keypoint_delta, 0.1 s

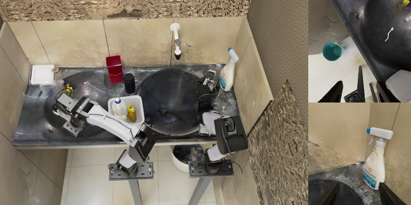R 281 1087 832, 40 11 91, 92 -4 -40, 61. L -341 1052 552, -36 91 19, 47 0 88, 54. Camera 1290, 0 84 54, 100 0 0

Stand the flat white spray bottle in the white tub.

R520497528508485502513488490 L500500500502500504498500496
